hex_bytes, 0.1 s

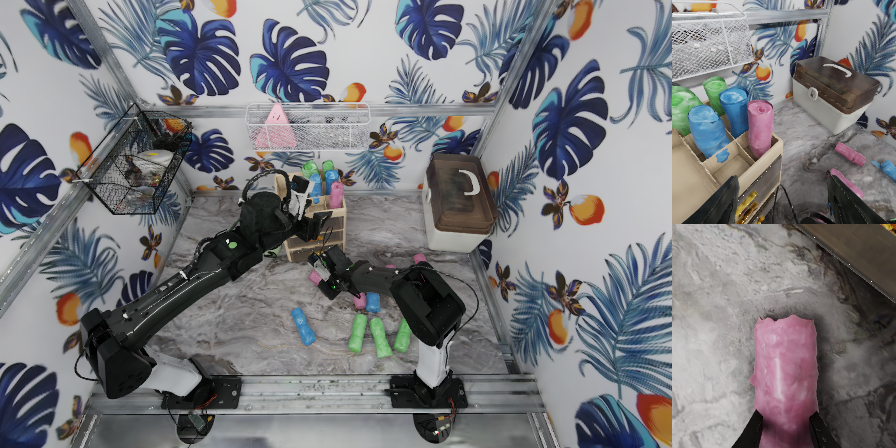R -34 872 433, -36 88 32, 65 -1 76, 27. L -48 536 476, 62 30 73, 77 -5 -64, 67. Camera 886, 0 78 62, 100 0 0

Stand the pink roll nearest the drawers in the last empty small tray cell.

8137FF7AE80E800807FFF7F08717A97E18137D8489
